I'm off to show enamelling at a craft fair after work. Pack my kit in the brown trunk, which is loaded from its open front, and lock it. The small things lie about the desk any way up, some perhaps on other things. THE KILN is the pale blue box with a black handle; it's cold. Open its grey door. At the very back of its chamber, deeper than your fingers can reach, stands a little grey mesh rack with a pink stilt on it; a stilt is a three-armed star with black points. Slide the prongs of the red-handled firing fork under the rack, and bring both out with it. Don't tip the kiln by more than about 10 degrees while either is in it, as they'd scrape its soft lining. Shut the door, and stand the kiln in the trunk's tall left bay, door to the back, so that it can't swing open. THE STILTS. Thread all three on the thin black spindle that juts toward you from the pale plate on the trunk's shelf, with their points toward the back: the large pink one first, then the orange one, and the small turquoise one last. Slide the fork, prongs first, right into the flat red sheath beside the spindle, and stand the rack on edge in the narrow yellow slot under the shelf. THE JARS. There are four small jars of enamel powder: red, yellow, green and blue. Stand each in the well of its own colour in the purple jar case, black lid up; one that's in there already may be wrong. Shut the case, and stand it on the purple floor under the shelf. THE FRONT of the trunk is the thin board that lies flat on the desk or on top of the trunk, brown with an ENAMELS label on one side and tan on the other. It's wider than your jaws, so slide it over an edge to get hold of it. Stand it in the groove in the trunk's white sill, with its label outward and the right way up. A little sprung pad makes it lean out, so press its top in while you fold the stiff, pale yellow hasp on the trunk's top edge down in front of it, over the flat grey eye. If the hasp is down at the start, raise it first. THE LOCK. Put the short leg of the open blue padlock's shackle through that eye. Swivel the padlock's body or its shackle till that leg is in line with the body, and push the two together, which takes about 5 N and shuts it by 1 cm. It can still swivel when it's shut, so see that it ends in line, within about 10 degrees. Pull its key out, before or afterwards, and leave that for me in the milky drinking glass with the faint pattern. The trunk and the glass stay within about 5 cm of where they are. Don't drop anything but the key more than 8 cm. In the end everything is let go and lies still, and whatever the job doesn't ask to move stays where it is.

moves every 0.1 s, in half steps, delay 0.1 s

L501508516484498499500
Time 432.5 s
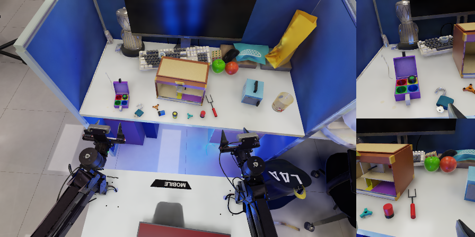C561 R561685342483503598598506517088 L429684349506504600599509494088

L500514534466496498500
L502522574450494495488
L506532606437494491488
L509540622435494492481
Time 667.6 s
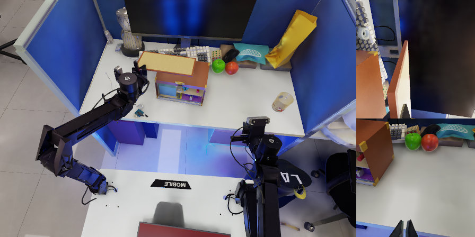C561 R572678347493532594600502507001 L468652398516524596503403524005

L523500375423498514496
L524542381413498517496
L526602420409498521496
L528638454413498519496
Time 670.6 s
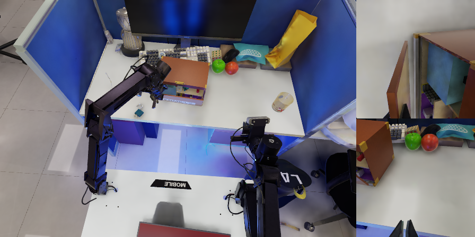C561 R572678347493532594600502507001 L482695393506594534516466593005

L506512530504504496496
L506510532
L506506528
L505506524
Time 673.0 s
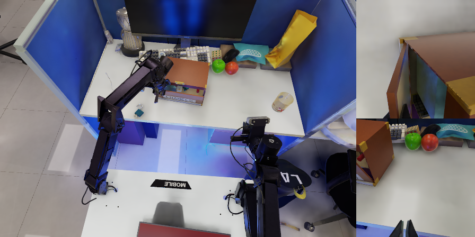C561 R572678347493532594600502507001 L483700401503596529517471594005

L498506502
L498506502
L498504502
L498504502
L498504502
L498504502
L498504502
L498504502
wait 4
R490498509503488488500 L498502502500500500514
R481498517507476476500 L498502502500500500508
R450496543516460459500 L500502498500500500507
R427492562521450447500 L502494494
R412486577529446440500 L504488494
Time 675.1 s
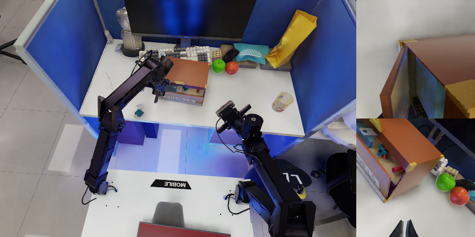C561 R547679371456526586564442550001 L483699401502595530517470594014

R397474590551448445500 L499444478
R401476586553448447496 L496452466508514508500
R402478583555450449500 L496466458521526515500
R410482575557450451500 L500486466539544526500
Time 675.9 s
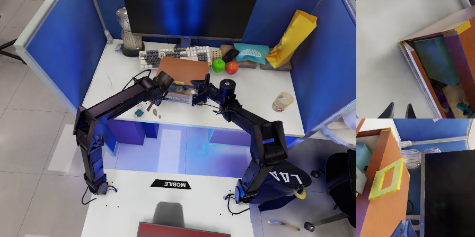C561 R516675399422514562493401514000 L481694388500579562564453561011

R494494500510494493500 L509498510562562535500
R498496498 L511496511562562535500
L513494511562562537500
L513490515562562537495
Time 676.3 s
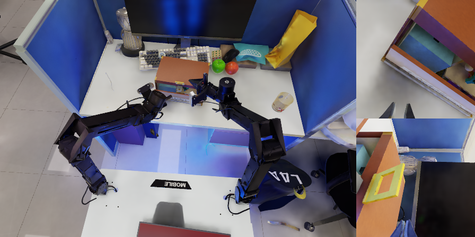C561 R516675400421514560490401510000 L480698388514555583590458513011

L515490517562564535495
L515488523564564535494
L517492525562566537500
R500496500 L518488527552554529500
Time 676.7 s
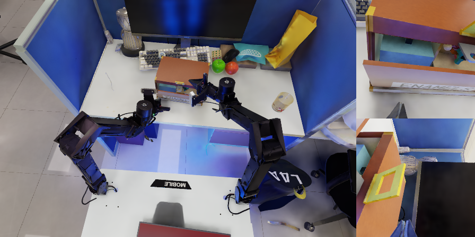C561 R516675400421514560490401510000 L481700392538531587592482465000

L517484523541542522500
L515486511525524511500
L510488503512510503500
L508490500506504500500
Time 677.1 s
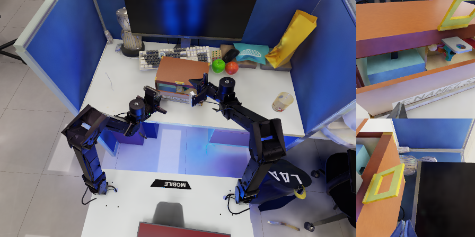C561 R516674400421514560490401510000 L482698395550522584586498449000

L506494500
L504494500
L504494500
L504496500
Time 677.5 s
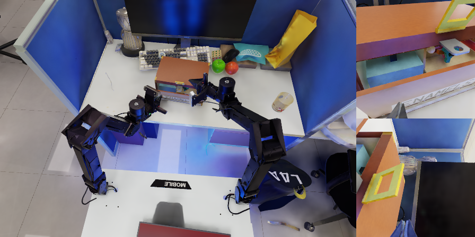C561 R516674400421514560490401510000 L483698395551521584586498448000

hold
hold
hold
hold
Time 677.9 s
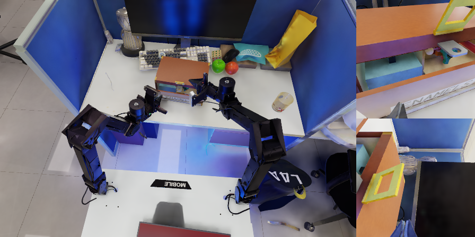C561 R516674400421514560490401510000 L483698395551520583585498448000

hold
R492500506 L502500508
R485502511 L503500518
R473508520 L506500528
R467516526 L504504534500502500500
R467514520 L506506538
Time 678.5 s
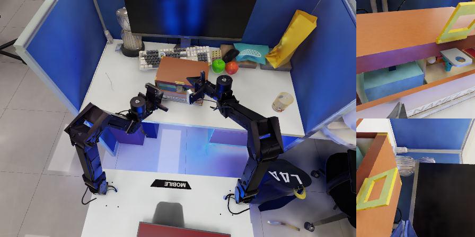C561 R511674403421513560490401509000 L485697400552518583585498447000

R470514510498500502500 L504506538
R479516487 L504504536
R488516471 L504506534
R494520462 L503508524
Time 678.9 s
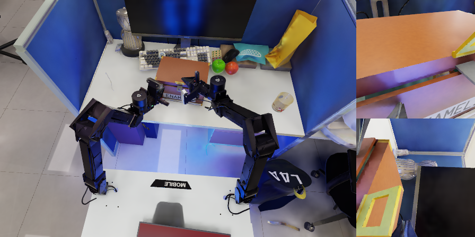C561 R508676402422514561490401509000 L486697407553518583585498447000

R488524457 L501508512
R484534459496494502500 L500508508
R490542466 L500508508
R495552476 L500508508
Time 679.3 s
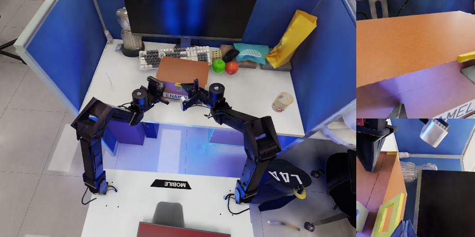C561 R506680395421512560491401508000 L486697408554518583584498446000

R495556482 L500508508
R498560492 L500508508
R500562500 L500508508
R503556510 L500508508
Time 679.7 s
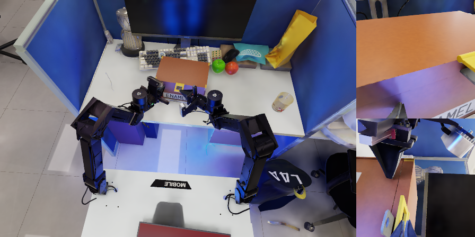C561 R505688393421512560491401508000 L486697408554518583584498446000

R505554516 L500508508
R505546522 L500506508
R507538524 L500508508
R507524516 L500508508
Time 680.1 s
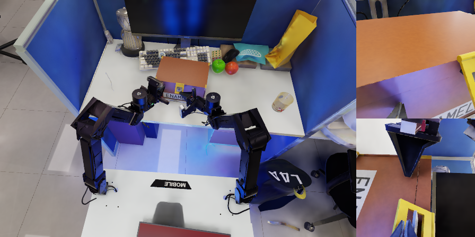C561 R506695397420513559491401509000 L486697408554518583584498446000

R507520514 L500508508
R507518518 L500508508
R509518518 L500508508
R509516516 L500508508
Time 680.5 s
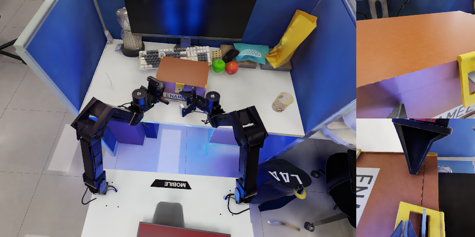C561 R506697399420513558491401509000 L486697408554518582584498446000

R509514518 L500508508
R511514519 L500508508
R511514515 L500508508
R511512513 L500508508
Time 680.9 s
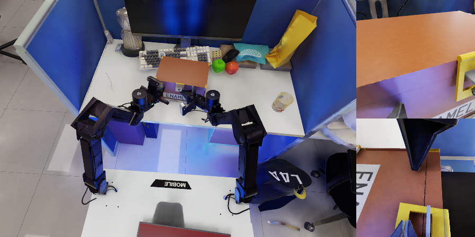C561 R506698401419513558491401509000 L486697408554518582584498446000

R511512515 L500508508
R511512513 L500508508
R511512509 L500508508
R508512508 L500508508
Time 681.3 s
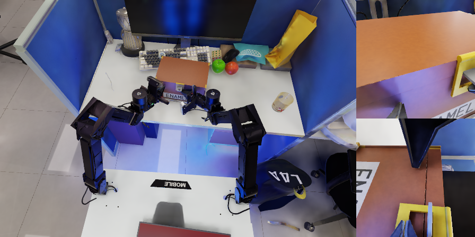C561 R506698402419512558491401509000 L486697408554518582584498446000

R508512508 L500508508
R510510505 L500508508
R510510505 L500508508
R508510506 L500508508
R506508504 L500508508
R504504504 L500508508
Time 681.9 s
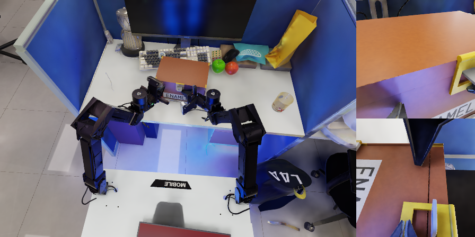C561 R507699403420513558491401510000 L486697408554518582584498446000

R504502502 L500508508
R504502502 L500508508
R502500504 L500508508
R502500502 L500506508
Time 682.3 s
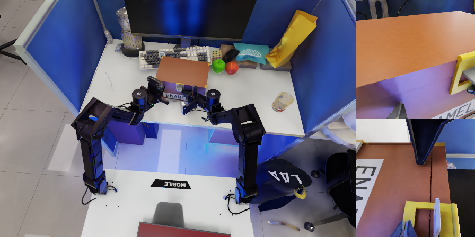C561 R507699403420513559491401510000 L486697408554518582584498446000

L500506508
L498508508
L500508508
L500508508
L498508508
R515498483 L495508484
R530496462 L490508460
R539480444493508516500 L477512445481498513514
R534466430484514535500 L467504448467498524506
R546460425475522549500 L446524457448500537510
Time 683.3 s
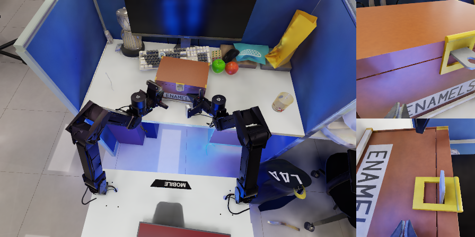C561 R517700396428513568500402519000 L483697400552529580584499446008

R558454423471528558500 L430552460432502546507
R572450420469532562500 L415564455427502550518
R576450416467532564500 L415564445427504550514
R581452413465532562500 L415562441427504550520
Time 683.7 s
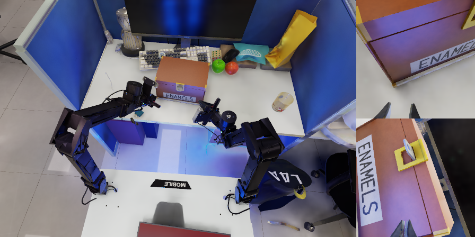C561 R534693381446506584541415532000 L470703395538571560584501446025

R581458413465530562500 L413558441425504550514
R583468413461530560500 L413556439425504550517
R581476413459530560500 L414550437425504550511
R578486416457530560500 L435534447440502541506
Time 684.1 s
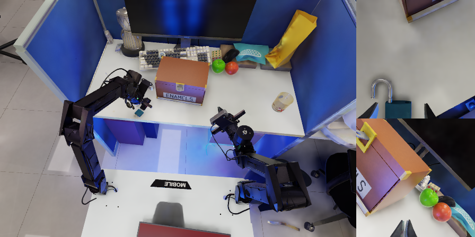C561 R554682365470505595578444528000 L456712389513597522582501443048

R576496416453528561500 L456520456454502533500
R566504422451528563500 L476506471473502518500
R554502427451526563500 L487502477484500509500
R527506448461518552500 L491500482492500504500
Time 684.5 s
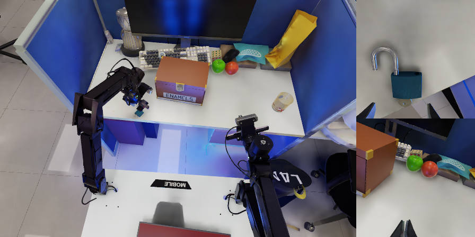C561 R572677351493521597598483510000 L451714385501600504582501442049

R500508468472510542500 L493500486494500504500
R483508487485498523500 L493500486494500504500
R482500495495492510500 L493500486494500504500
R480498499498488504500 L495500490
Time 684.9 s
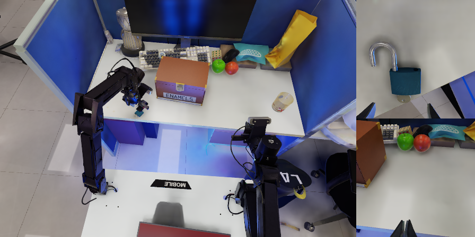C561 R575678347498532595600500502000 L451714384500600502582501442049

R478496499500488504500 L498500494
R476494499502486504500
R476494501502486504500
R482496501502490502500
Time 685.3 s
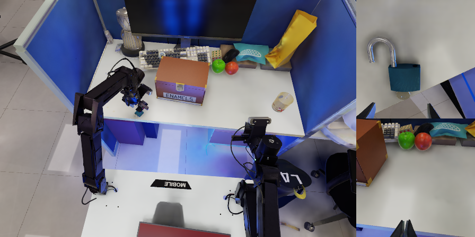C561 R574678347495533594600502505000 L450714383499600501581501442049

R490496501
R494496500
R496496500
hold
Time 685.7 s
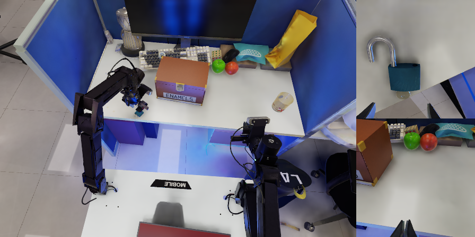C561 R573678347493532594600502507000 L450714383499600501581501442049

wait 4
L500522500
L500544498500498500500
L500558500
L502554502502496498500
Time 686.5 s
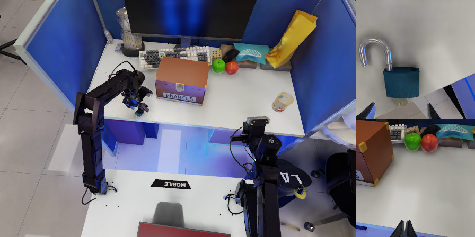C561 R572678347493532595600502507000 L450721382499600500581501442049

L502536504
L500518506
L500506504
L500504502
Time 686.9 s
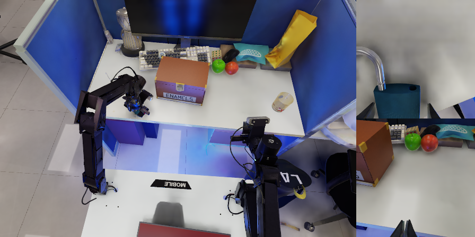C561 R572678347493532595600502507000 L450725383499600501582501443049

L500502500500498500496
hold
hold
hold
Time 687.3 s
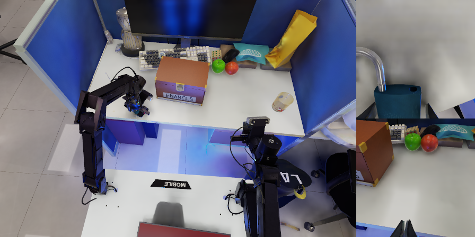C561 R572678347493532595600502507000 L450725382499600501582501443046

hold
hold
L500502500502500500481
L500502500500500500481
L500500500500500500490
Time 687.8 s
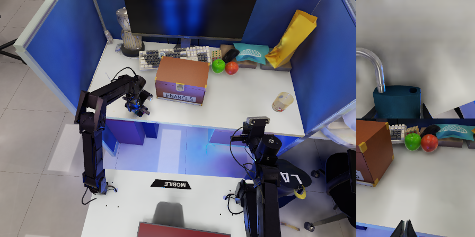C561 R572678347493532595600502507000 L450725383499600501583501444037

L500500500500500498490
L500500500500500498490
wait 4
R483514513498484506514 L502484500
R463528528497466510506 L502468500
R429554550497450516506 L510460501512486497490
R403568565499440518500 L520458503524472497490
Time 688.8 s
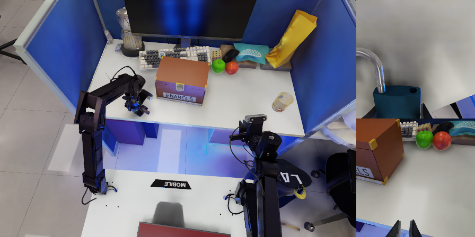C561 R566684353475534591597509523006 L451722382501600502584500446038

R394570572501438518510 L554468507537454488490
R394560574505440518508 L579476514545440480490
R396556572507440520512 L601476518548434465490
R396554572507438522509 L607472524548430457490
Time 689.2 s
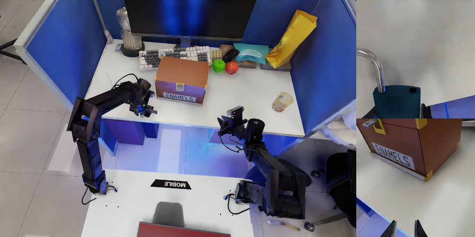C561 R547700367438532572579522558019 L464719380508596526597499474037

R421538550505446520506 L612468526543430448490
R445522527505456516500 L614466526541432442490
R472508508503474510500 L613464524536436434490
R488504495500488504500 L613460524532440428490
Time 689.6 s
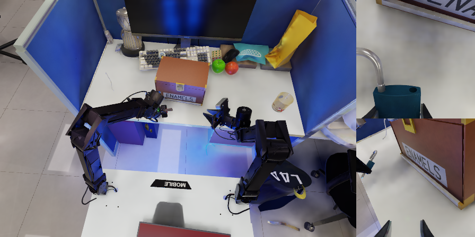C561 R536706376419523553558528577024 L485718380522583552594469510037

R496500492 L609458524526446420490
R498500492 L607462522522450419490
R498500492 L601464520515456415490
R498502492 L599462519511460411490
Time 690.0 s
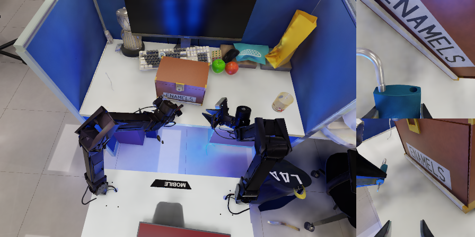C561 R536706375418523552557527577024 L506715381539562568563428529037

R498502494 L585462517507466411490
R500502494 L575462516503472414490
R500502496 L555464515502478426490
L541464512500482434490
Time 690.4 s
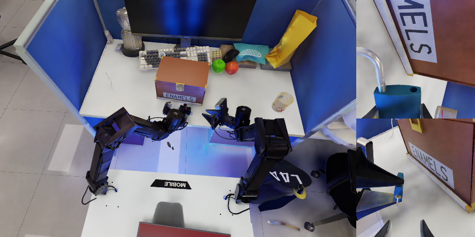C561 R535706375417523551556528578024 L520714382552541575518409537037

L525464511501488450490
L515468509504492464490
L509474510505494478490
L504478508505496488490
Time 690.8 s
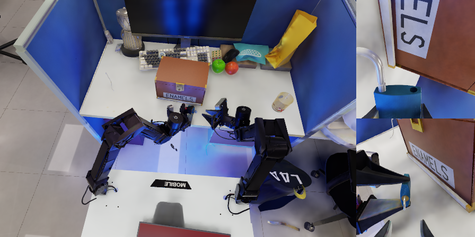C561 R535706374417523551556528578024 L523712383555530578496408539037

L504480506504498494490
L502480506506498494490
L502480506506498494490
L502480506506498494490
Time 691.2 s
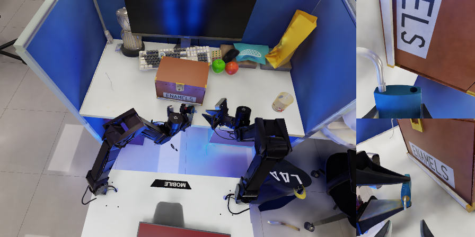C561 R535706374417523551556528578024 L524712383556529578494408538037

L502484506504498496490
L502488504
L500492502
L500494502
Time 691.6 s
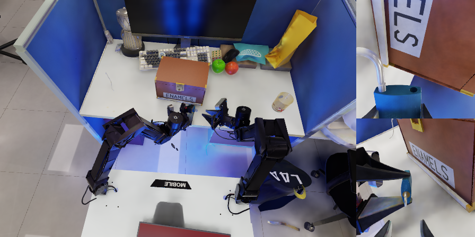C561 R535706374417523551556528578024 L524711383555527579493407537037

L502496500
L500496500
hold
R483504511
R463508520
R459512528502504500500
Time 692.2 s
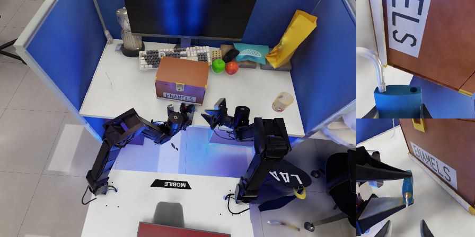C561 R532707375417523550555528579024 L524710383556527579493407537037

R466510530504506500500
R479506523504506500500
R489502517
R499500510
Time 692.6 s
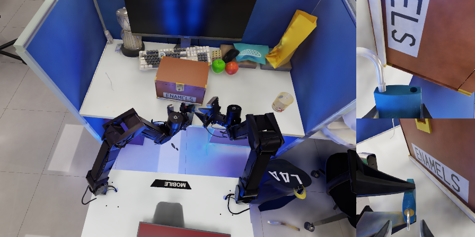C561 R527709378417522551556526579024 L524710383556527579493407537037

R500500508
R500500506500502500485
R500500506500502500485
R502500506500502500491
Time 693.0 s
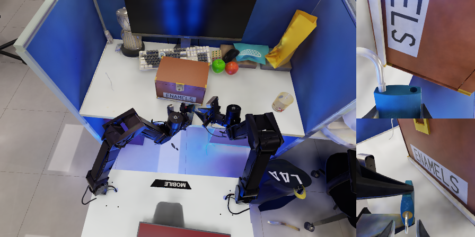C561 R526708379417522552556526579010 L524710383556527579493407537037

R502502506
R502502504
hold
hold
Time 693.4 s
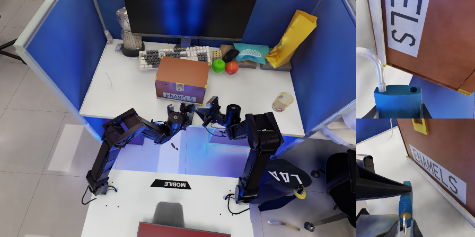C561 R526709379418522552557526578008 L524710383556527579493407537037

R500500502500500500491
R500500502500500500491
hold
hold
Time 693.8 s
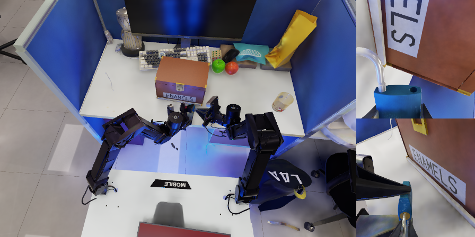C561 R526709379418522552556526578001 L524710384555527579492407537037

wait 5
R504498498
R508498496
R514496491
R519494487
R521494487 L496502504
R519494489 L496502504
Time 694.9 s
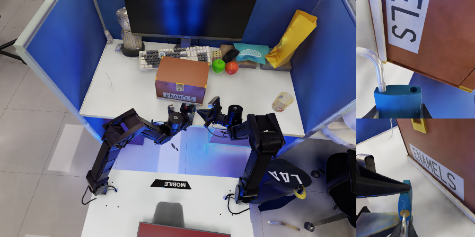C561 R529708378418522552556527578001 L524710383556527578493407537037

R514496491
R512496491
R514496491
R513496489
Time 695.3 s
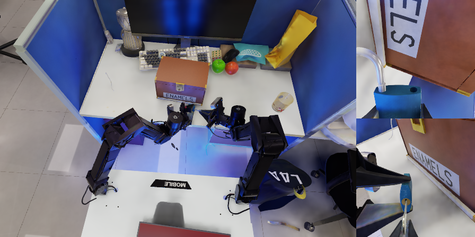C561 R532707377418522552557527578001 L524710384555527579492407537037

R511496489
R505496488
R501496490
R500498492
